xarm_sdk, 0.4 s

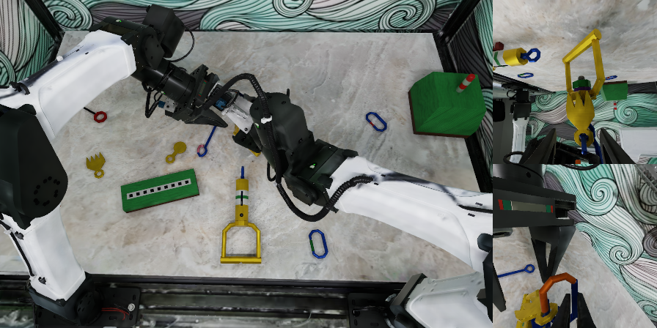R 365 -2 198, 85 38 -37, 53 -61 59, 6. L 359 45 160, -14 -75 -64, 97 -23 6, 43. Camera -2 -18 698, 42 3 -91, 2 -100 -2
right.set_servo_cartesian([365.0, -1.8, 197.7, 122.1, -45.8, 90.2])
right.set_gripper_position(52)
left.set_servo_cartesian([359.1, 44.8, 160.4, 174.8, 49.8, 72.8])
left.set_gripper_position(395)

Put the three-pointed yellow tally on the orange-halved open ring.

right.set_servo_cartesian([364.1, -0.2, 197.7, 122.4, -45.9, 90.8])
right.set_gripper_position(0)
left.set_servo_cartesian([365.9, 60.2, 168.2, 173.8, 49.2, 72.4])
left.set_gripper_position(443)
